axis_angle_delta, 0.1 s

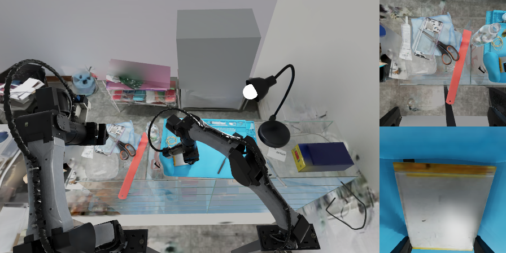R 334 38 15, -2 -2 -100, 99 16 -2, 65. L 278 353 301, 44 -1 -90, -1 -100 1, 93. Camera -80 43 888, 55 -1 -84, -3 -100 -1

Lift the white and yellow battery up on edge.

right position: 0.0 0.0 0.0; gripper: 5.3
left position: 0.0 0.0 0.0
